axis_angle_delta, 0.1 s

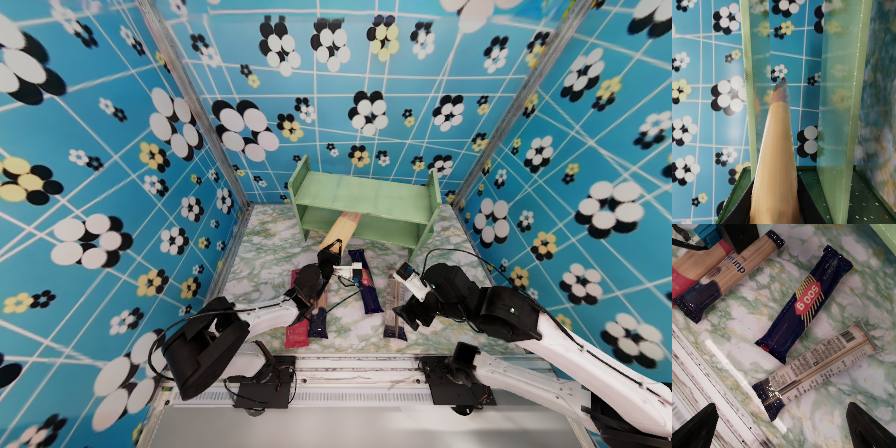R 152 -127 217, 38 43 -82, 72 -69 -3, 92. L 333 63 224, 90 -43 3, 3 0 -100, 22. Camera -45 66 794, 64 1 -77, 0 -100 -1

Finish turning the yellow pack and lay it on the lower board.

right position: 2.5 -1.2 -2.3; rotation: -0.02 -0.02 -1.00 23.1; gripper: 9.3
left position: 7.0 2.4 -1.9; rotation: 0.00 0.25 0.97 9.8; gripper: 0.0
